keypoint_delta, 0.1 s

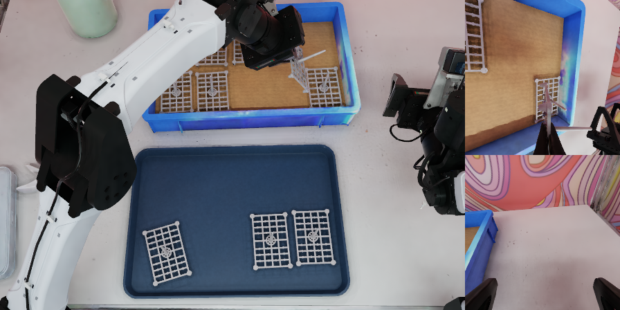R 319 622 416, 12 30 95, 99 3 -13, 96. L 85 592 462, 51 81 28, 84 -55 4, 3. Camera 725, -3 91 41, 100 3 0

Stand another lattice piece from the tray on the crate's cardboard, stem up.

R500500500 L501525497494504500501499500
